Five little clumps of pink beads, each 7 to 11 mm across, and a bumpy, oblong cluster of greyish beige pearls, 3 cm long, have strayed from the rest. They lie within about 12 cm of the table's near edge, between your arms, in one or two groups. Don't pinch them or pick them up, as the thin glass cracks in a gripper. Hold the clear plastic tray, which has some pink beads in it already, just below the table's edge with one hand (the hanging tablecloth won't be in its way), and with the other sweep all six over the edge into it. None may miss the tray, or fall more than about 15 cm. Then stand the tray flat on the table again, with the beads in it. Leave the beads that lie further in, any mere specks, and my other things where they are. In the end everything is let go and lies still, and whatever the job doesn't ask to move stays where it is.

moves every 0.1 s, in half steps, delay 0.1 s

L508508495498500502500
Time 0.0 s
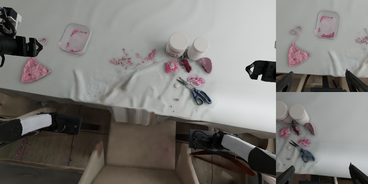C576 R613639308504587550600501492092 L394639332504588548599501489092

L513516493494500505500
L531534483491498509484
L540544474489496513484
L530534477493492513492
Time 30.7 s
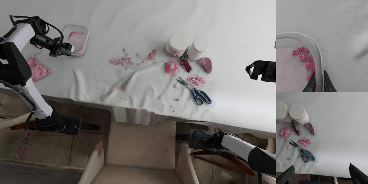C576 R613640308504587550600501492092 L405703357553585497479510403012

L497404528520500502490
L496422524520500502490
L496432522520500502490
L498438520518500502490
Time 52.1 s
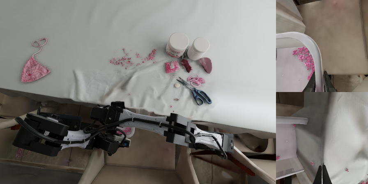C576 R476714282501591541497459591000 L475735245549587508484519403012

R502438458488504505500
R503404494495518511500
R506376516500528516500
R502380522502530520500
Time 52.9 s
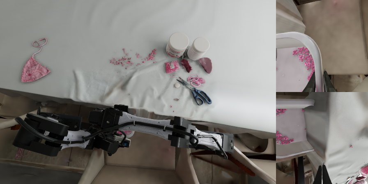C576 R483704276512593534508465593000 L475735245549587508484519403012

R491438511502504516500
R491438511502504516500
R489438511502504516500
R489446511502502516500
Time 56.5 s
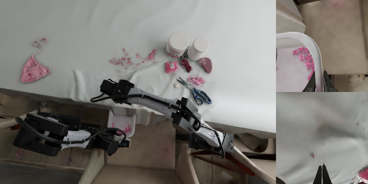C576 R491709303513594532529465589000 L475735245549587508484519403012

R496508524
R492506517
R489502509503496506500
R494506503
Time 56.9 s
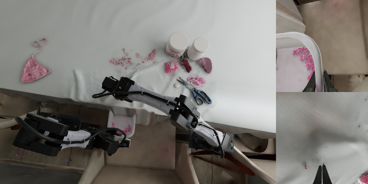C576 R491712307513594532531465588000 L475735245549587508484519403012

R500512500
R500508500
R498508500
R500512500
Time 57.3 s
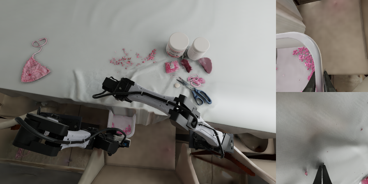C576 R491713307512594533531465588000 L475735245549587508484519403012

R500512498
R502512498
R502512498
R502512496
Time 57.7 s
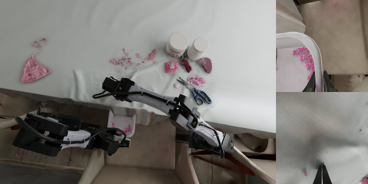C576 R491713307511593534531464588000 L475735245549587508484519403012

R504512498
R504512498
R504512498
R502512498
R502512496
R501514494
R499514488
R498516480
R493516467
R489516453
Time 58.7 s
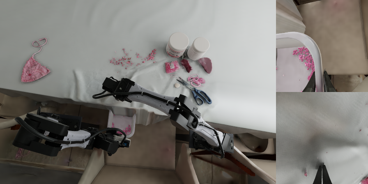C576 R491713307511593535531463588000 L475735245549587508484519403012

R484514435
R476514416492498499500
R471514402490498501500
R470514398488498501500
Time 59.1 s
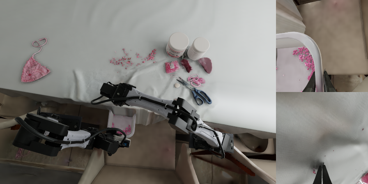C576 R489713303512591539530459586000 L475735245549587508484519403012

R473514404488500501500
R475514410488502501500
R474512416490502503500
R470512420490502503500
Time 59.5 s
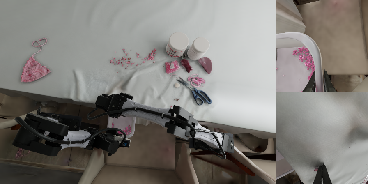C576 R486713291513592538529460587000 L475735245549587508484519403012

R471512424490502503500
R471512428492500503500
R476502436492500503500
R478494440492500503500
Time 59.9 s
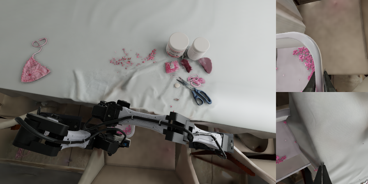C576 R483714282513592537529461587000 L475735245549587508484519403012

R484468455494498503500
R486436477499498506500
R502412498501486510500
R521402508501476510500
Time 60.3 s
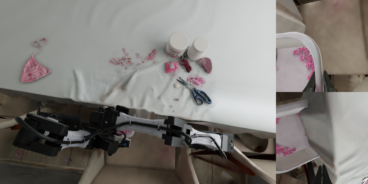C576 R483712275516593533527464589000 L475735245549587508484519403012

R531396509501470510500
R523392512501470512500
R511418511501478510500
R505448508501486506500
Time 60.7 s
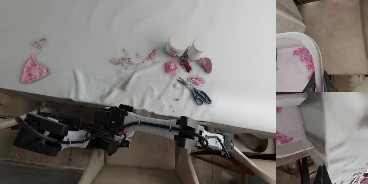C576 R488702276510593534518465592000 L475735245549587508484519403012

R498466502501490506500
R496468500501494506500
R496466500501494508500
R496464502501496508500
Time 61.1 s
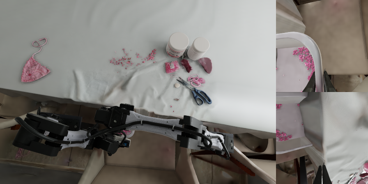C576 R489702276510594534514465593000 L475735245549587508484519403012

R496464502501496508500
R496472502501498506500
R498484500
R498496500
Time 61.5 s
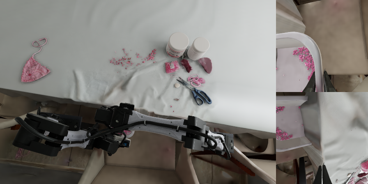C576 R488697276506594534513465593000 L475735245549587508484519403012

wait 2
R504494504 L506500497
R511488505 L510500497
R537488511 L528500495
R565492512 L543500492
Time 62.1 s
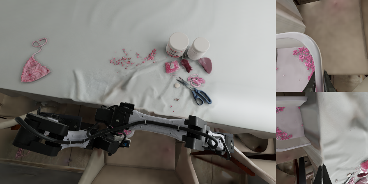C576 R489697277506594534514465593000 L476735245549587508484519403012

R584496514 L561500488
R590500514 L567500488
R579506510 L559502488
R577508511 L561502488
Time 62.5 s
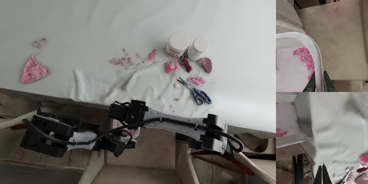C576 R501694280505594535515465592000 L484734244550586509485519403012

R581510510 L563504488
R577510509 L561504488
R579508509 L565502486
R581510508 L567504486
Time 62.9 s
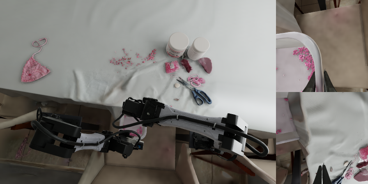C576 R514694282505594535515465592000 L493734243550586509485519403012

R577512507 L563502486
R577510509 L563502488
R581512508 L565504488
R577514509500496496500 L561506488
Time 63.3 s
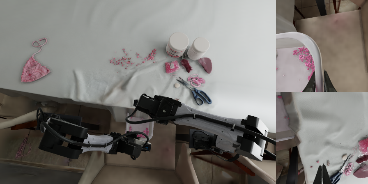C576 R526693284504594535516465592000 L503734241550586509485519403012

R577512509 L563504486
R581514508497496494500 L567504486
R577516507497496492500 L563504486
R575518507497496494500 L569502487
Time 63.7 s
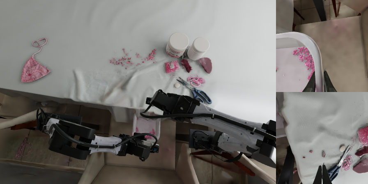C576 R539692287504593536517464592000 L512735239549586509485519403012

R579524507495494494500 L575504487
R560522502495494494500 L561504488
R544526500495494494500 L565504486
R534532497495494494500 L569506485
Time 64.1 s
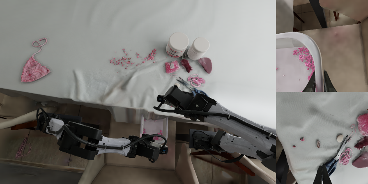C576 R550693289504593536517463592000 L523735238549586509485519403012

R532532495495496494500 L561506486
R520528494495496494500 L555504489
R509526493496496496500 L549506491
R507526493496498496500 L551506491
